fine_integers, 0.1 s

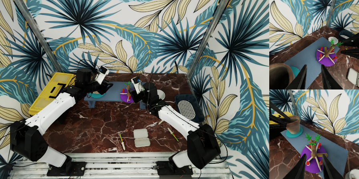R 395 -63 240, 74 56 -37, 61 -80 0, 39. L 417 81 273, 62 -62 -48, -70 -72 3, 33. Camera -115 -56 882, 62 -2 -78, -1 -100 2
39487,-6254,23979,-22167,-7509,-15042,3939,41733,8056,27306,22286,-8787,13093,3269

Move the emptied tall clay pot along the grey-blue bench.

39482,-6248,23979,-22164,-7511,-15039,4006,42901,11520,28788,23590,-7679,12392,3158
